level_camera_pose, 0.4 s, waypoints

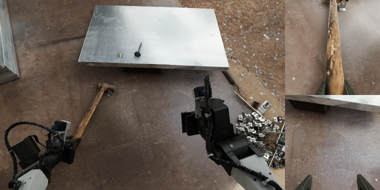R 173 656 258, -12 72 68, 98 0 18, 70. L -252 771 195, 35 65 67, 93 -17 -32, 26. Camera 813, 0 90 44, 100 0 0
R543664314488572568598500518070 L437693299535565567593483468026

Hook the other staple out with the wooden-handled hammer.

R543664314489572568599500517071 L426688303528563573595492470000
